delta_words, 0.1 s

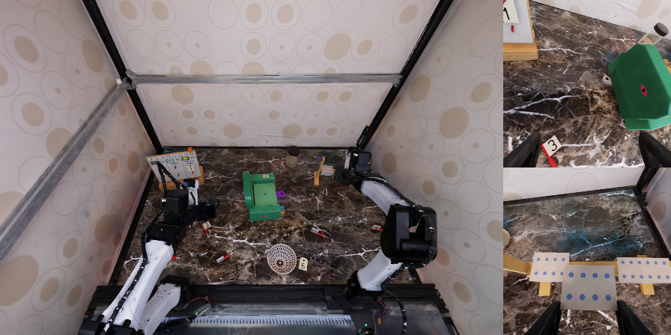R 414 751 590, 13 71 69, 98 -1 -18, 51. L -168 709 409, 31 60 74, 93 -34 -11, 95. Camera 884, 0 77 64, 100 -1 0

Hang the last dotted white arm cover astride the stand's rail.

R right 10 up 8 away 23 tipaway 4 ccw 1 close 5 L right 0
